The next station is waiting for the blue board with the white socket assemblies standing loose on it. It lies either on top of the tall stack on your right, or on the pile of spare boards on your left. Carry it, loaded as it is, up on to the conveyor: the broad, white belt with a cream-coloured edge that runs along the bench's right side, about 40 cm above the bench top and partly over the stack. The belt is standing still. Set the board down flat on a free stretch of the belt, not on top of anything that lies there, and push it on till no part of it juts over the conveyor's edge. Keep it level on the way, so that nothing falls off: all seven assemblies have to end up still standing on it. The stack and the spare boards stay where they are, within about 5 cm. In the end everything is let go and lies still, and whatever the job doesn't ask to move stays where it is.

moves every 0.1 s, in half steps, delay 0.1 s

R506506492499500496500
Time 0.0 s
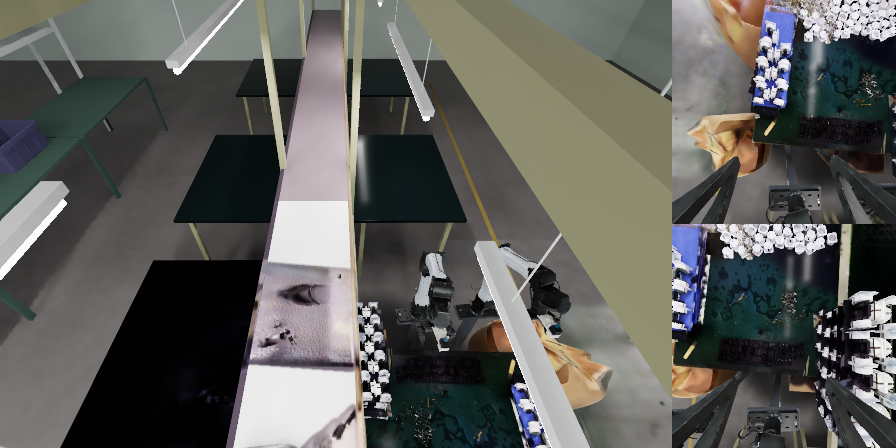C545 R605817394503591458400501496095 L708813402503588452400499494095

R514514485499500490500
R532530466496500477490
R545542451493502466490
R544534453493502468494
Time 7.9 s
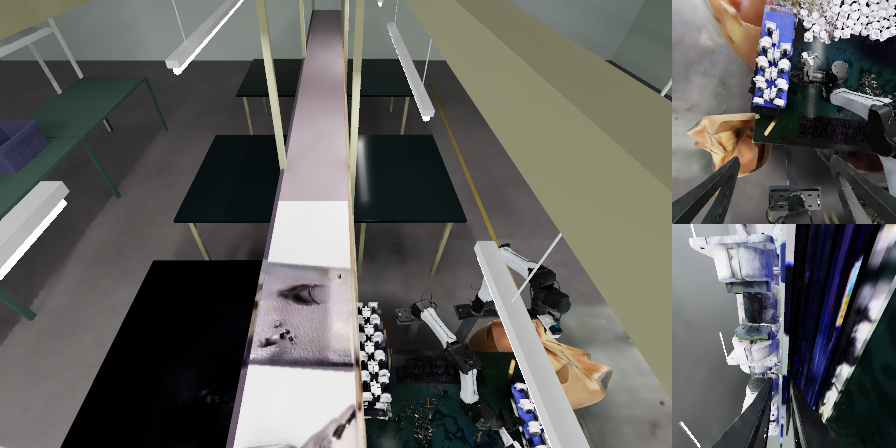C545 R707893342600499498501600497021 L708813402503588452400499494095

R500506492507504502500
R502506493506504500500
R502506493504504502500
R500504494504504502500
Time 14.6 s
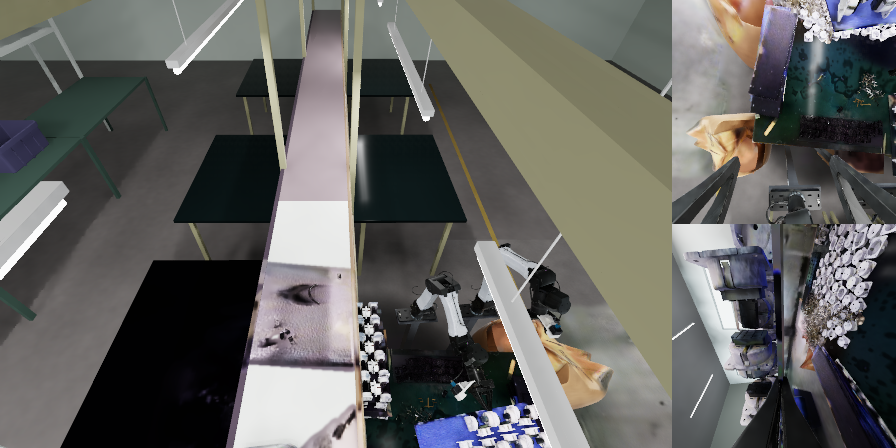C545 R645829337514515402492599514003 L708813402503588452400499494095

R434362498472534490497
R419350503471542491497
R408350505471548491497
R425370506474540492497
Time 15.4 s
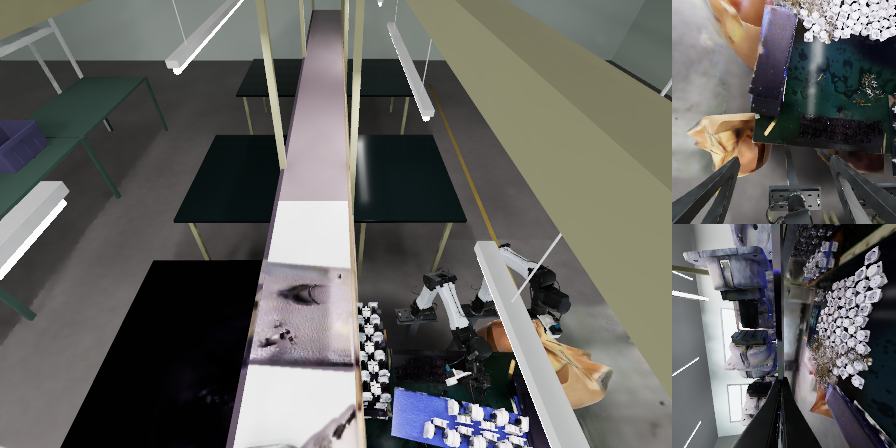C545 R626812336479512403492599514003 L708813402503588452400499494095

R408402518475546493497
R405412520476550494497
R423422516476540494497
R413430517476544494497
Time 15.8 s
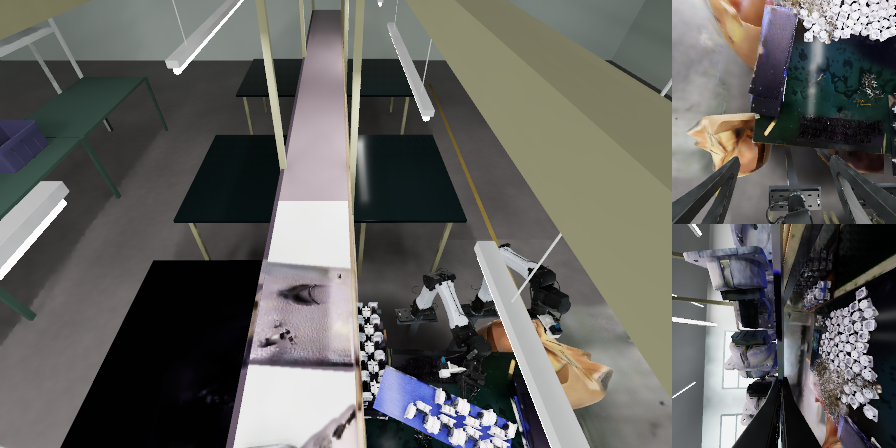C545 R613804338456509411494599513003 L708813402503588452400499494095

R406442515478548496497
R426450510480540496497
R417458510480544496497
R413462511483546496497
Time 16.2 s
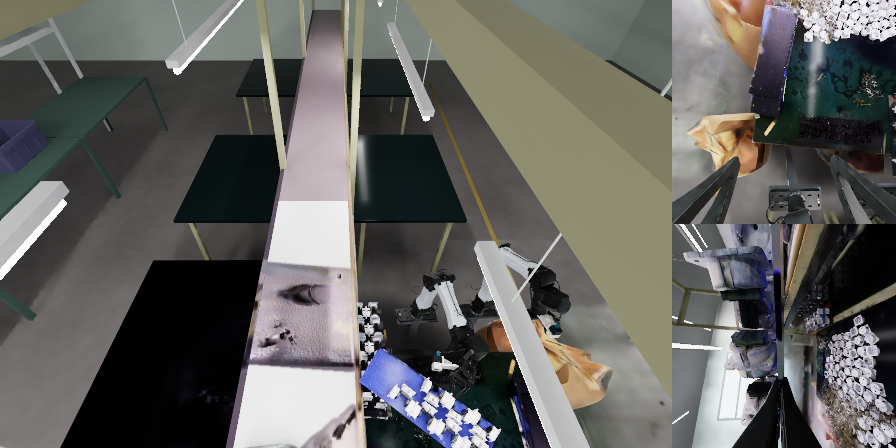C545 R603801340441506419495599511003 L708813402503588452400499494095

R429464510483538496497
R417466513483542496497
R413468517483546496497
R429470510485538498497
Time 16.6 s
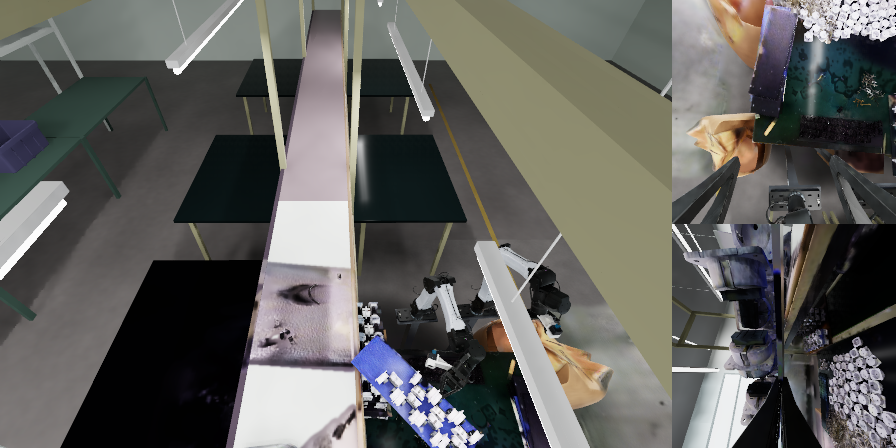C545 R591800342425504434496599511003 L708813402503588452400499494095

R420476516485542498497
R417478518486544499497
R428478513486538499497
R421478517486542499497
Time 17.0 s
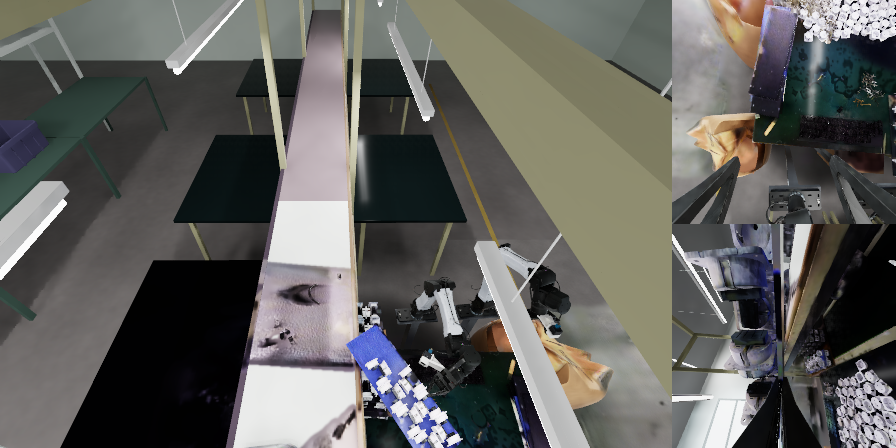C545 R581799343415503448497599510003 L708813402503588452400499494095

R415480520486544499497
R428478516486538499497
R424484520489540499497
R427488520492538500497
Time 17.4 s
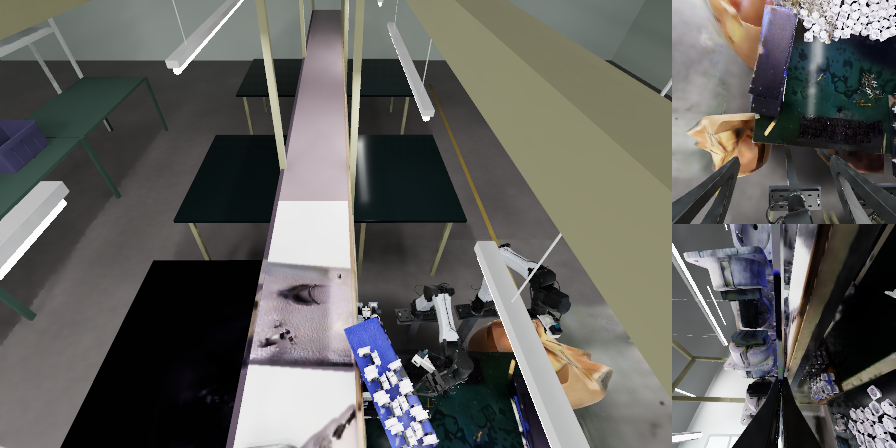C545 R568798346405502468499600508003 L708813402503588452400499494095

R431490516492538500497
R448494511493528501497
R457496512494524500497
R463496509494520500497
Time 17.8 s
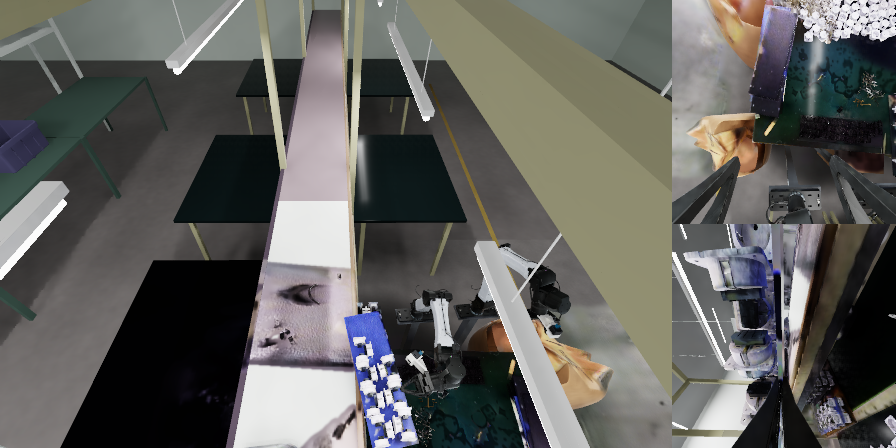C545 R560797348402501482500600507003 L708813402503588452400499494095

R463492507494518500497
R463494507494516500497
R466500507496516501497
R473502503496512501497
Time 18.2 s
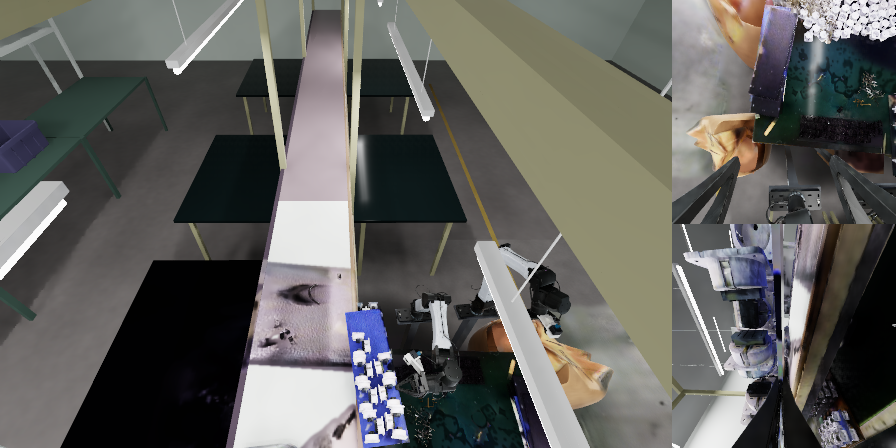C545 R555797350400501491500600506003 L708813402503588452400499494095

R477502502497512500497
R476496500496510501497
R473494503496512501497
R476496503496510501497
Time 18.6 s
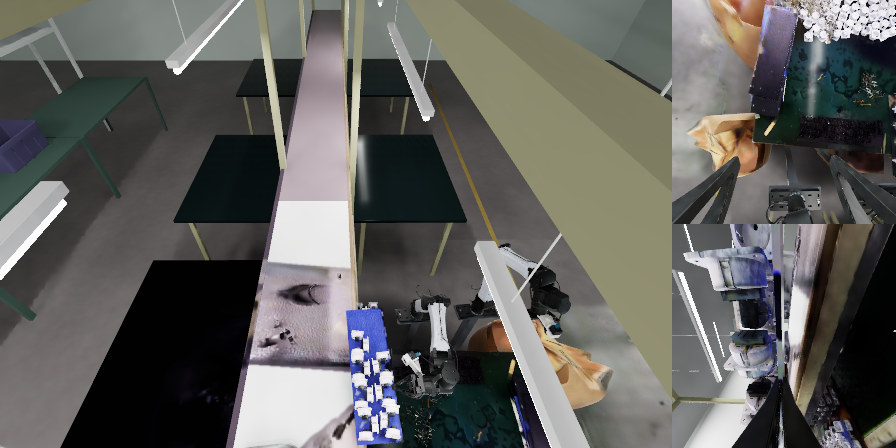C545 R553797350400500495500600506003 L708813402503588452400499494095

R482498500497508500497
R489498497
R492498497
R492500497
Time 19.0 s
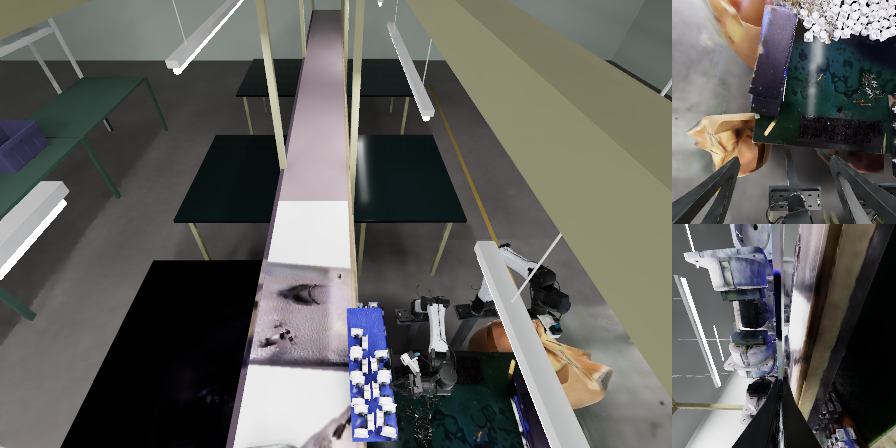C545 R552797351400500498500600507003 L708813402503588452400499494095

R493502495
R493502495
R493502498
R496500501
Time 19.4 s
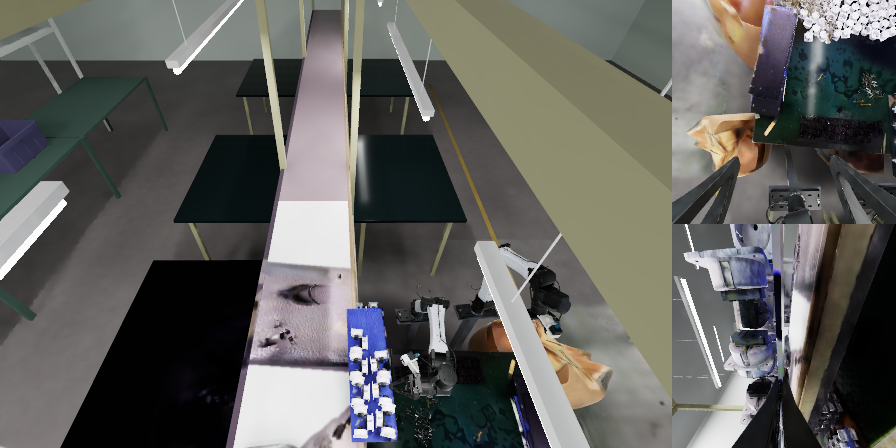C545 R551797350400500498500600506003 L708813402503588452400499494095

hold
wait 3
R492500500
R480500499497500500497
R453502496
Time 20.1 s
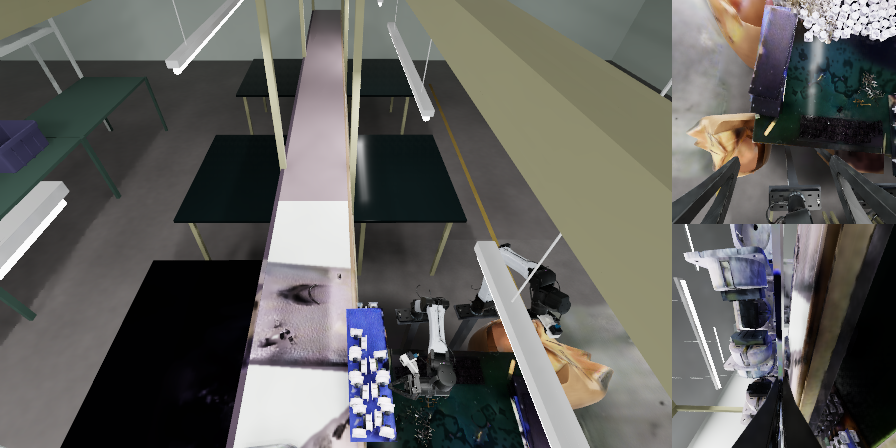C545 R551797350400500499500600505003 L708813402503588452400499494095

R431504495496498498497
R414510491
R410512487497496497497
R417514483497494497497
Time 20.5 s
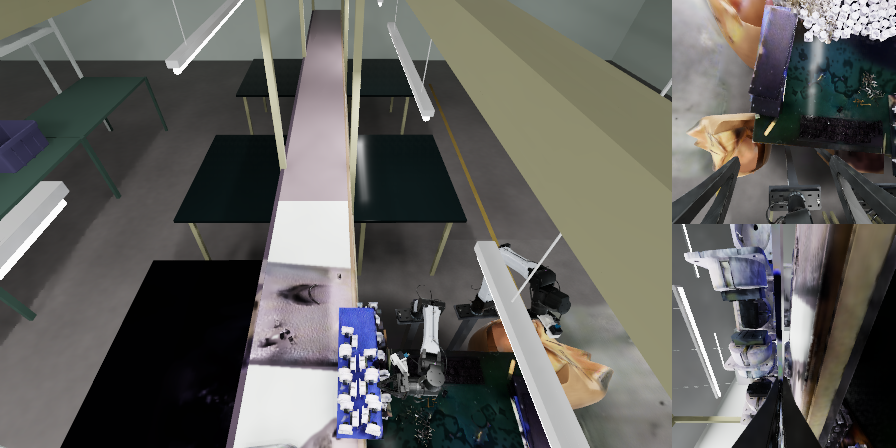C545 R539797352400501503501600502003 L708813402503588452400499494095

R420516480497492497497
R422518482496492496497
R439514483497494497497
R450516486496494496497
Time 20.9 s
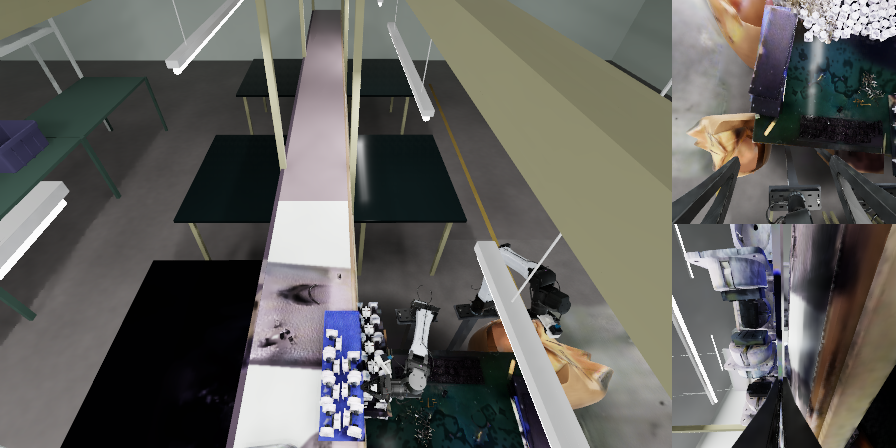C545 R523799350400503502503600500003 L708813402503588452400499494095

R460520488497494494497
R474524489496494493497
R488528489498494491497
R496530493498496491497
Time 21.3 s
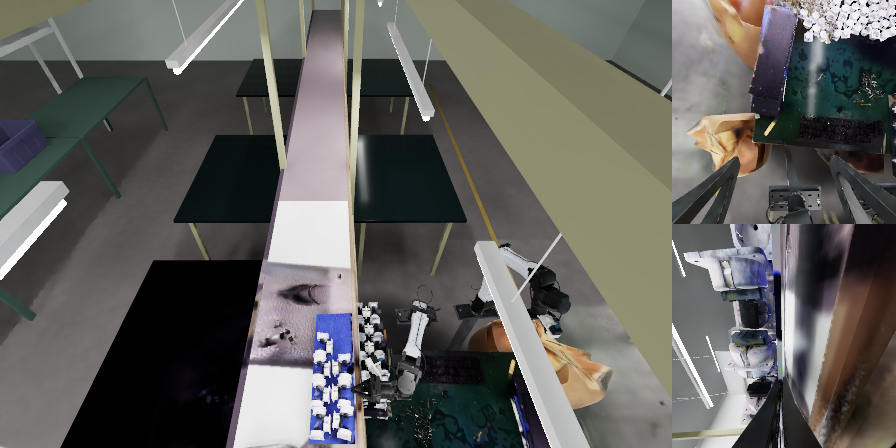C545 R518802349400506501506600500003 L708813402503588452400499494095

R500526494497498494497
R500518497
R500516497499500496497
R500514497
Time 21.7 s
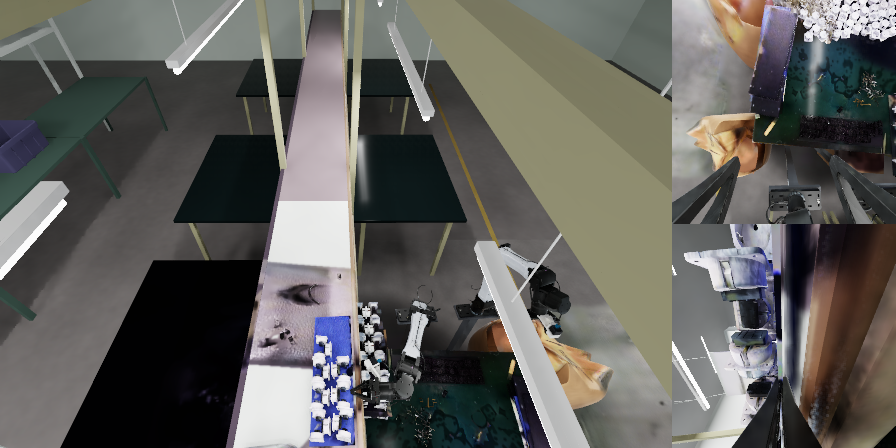C545 R518805349400509500509600499004 L708813402503588452400499494095

R500514497
R499510499501500499514
R499506499501500499509
R500508497504496496506
